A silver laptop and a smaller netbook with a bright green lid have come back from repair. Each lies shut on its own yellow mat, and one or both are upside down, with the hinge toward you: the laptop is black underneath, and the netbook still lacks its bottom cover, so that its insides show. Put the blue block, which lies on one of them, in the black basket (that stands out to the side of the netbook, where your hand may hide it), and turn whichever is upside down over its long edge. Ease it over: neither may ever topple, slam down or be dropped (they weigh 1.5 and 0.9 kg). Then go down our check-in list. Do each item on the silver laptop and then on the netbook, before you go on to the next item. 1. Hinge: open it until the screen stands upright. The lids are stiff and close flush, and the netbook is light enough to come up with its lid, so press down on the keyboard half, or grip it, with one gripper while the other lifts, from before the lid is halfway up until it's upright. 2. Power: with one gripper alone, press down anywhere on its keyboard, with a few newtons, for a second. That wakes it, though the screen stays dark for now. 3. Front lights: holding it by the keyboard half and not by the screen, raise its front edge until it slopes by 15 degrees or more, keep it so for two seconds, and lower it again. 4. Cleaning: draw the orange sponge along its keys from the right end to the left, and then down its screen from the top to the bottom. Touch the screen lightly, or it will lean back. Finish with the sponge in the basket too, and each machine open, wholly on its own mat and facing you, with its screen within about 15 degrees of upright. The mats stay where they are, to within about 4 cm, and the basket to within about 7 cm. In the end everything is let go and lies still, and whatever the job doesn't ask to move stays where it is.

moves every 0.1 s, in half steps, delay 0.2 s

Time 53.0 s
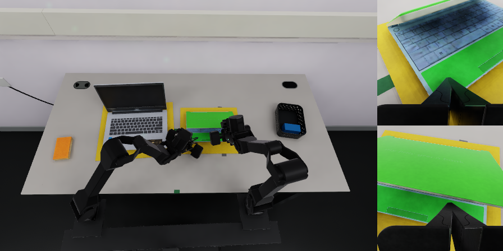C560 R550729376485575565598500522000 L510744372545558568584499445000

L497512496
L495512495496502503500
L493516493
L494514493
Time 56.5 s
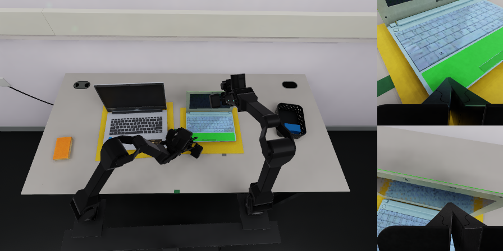C560 R549707408485575565597500523000 L510739372545558567583499445000

R467576460489500498500 L391496526485482505500
R456600472487500498500 L370504532483478507500
R455604479487500498500 L360506532481476508500
R459600480487500498500 L362506532481476508500
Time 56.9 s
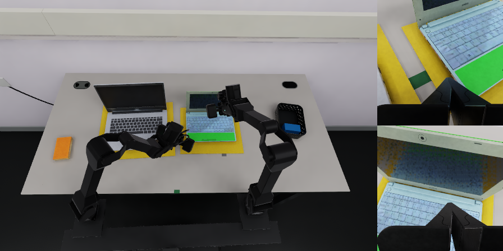C560 R543720400485578560597500523000 L491737377536566566589497455000

R466578484491500498500 L362504532481476506500
R473562487493502497500 L362504532483476506500
R484538491 L367506531483478507500
R491526496496500501500 L376506531483478507500
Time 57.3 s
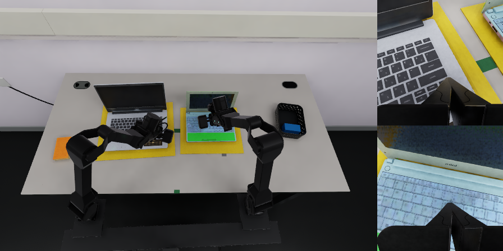C560 R536736396487582555597500523000 L463737383521575562596497472000

R498512498 L403510524487482505500
R498504498 L422510520491486504500
L453510511495494503500
L469506506496496501500
